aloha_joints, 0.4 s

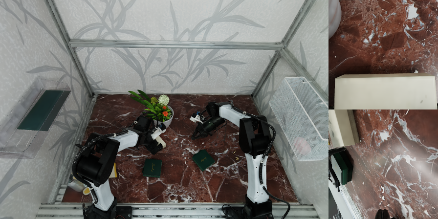R joints 13 131 98 -67 -48 -13, 361 -94 64, -29 71 -65, 23 -61 -76, 0. L joints -21 102 54 -13 15 27, 349 114 35, 32 -42 -85, -80 -60 0, 95. Camera -114 75 885, 63 -1 -77, 0 -100 1
[-0.375, 1.783, 0.943, -0.232, 0.266, 0.471, 1.00, 0.219, 2.284, 1.717, -1.174, -0.843, -0.222, 0.00]

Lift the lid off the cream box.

[-0.374, 1.789, 0.930, -0.231, 0.258, 0.475, 1.00, 0.219, 2.284, 1.717, -1.174, -0.843, -0.222, 0.00]
